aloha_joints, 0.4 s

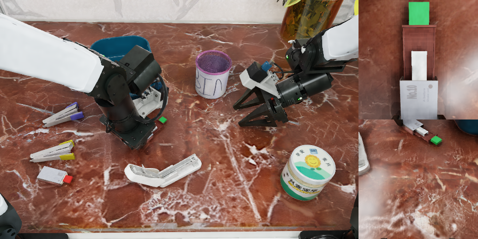R joints 5 113 59 -38 -57 -91, 298 -136 49, -9 84 -53, 100 9 -2, 49. L joints -40 96 49 -28 -2 1, 247 102 19, 20 -14 -97, -65 -76 -3, 31. Camera -164 24 571, 65 -2 -76, -1 -100 2
[-0.703, 1.679, 0.858, -0.496, -0.028, 0.009, 0.33, 0.084, 1.977, 1.031, -0.656, -1.003, -1.581, 0.53]

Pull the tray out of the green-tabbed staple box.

[-0.716, 1.682, 0.838, -0.446, -0.010, -0.002, 0.49, 0.086, 1.979, 1.037, -0.652, -1.004, -1.578, 0.53]
